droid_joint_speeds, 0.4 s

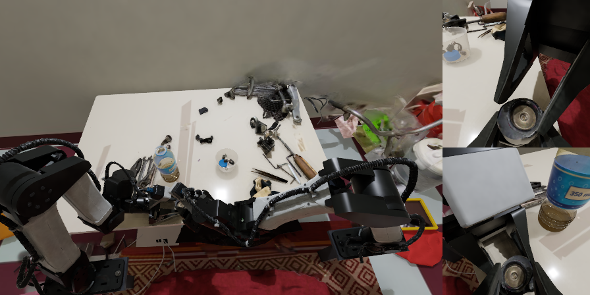R joints 80 124 70 23 24 13, 160 134 57, 53 70 -47, 80 -60 1, 33. L joints -29 111 13 63 59 31, 165 142 25, -5 -95 -29, -100 5 1, 39. Camera -77 43 691, 55 -7 -83, -12 -99 0

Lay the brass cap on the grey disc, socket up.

[0.01, -0.32, -0.13, -0.21, 0.00, 0.01, 0.65, 0.00, -0.01, 0.00, -0.01, 0.00, 0.00, 0.32]
